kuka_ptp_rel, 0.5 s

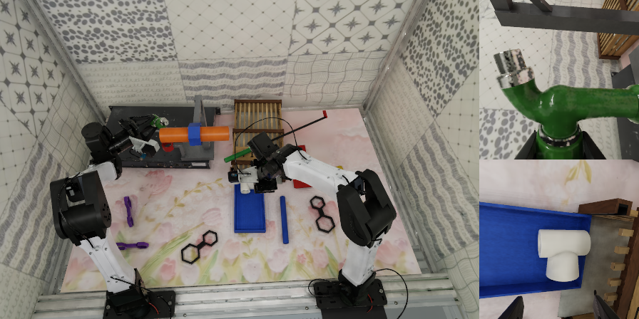R joints 34 104 78 -41 -1 -61, 348 -62 87, 28 24 -93, 95 6 30, 61. L joints 13 111 67 46 64 86, 507 270 228, 64 -77 0, -5 -4 -100, 37. Camera -138 5 928, 57 -1 -82, -5 -100 -2

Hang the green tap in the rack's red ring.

R: PTP_REL {A1 0.13, A2 -0.19, A3 -0.42, A4 0.38, A5 -0.14, A6 -0.27}
R: GRIP(61.6)
L: PTP_REL {A1 -0.01, A2 0.02, A3 0.28, A4 -0.61, A5 -0.01, A6 0.35}
L: GRIP(0.0)
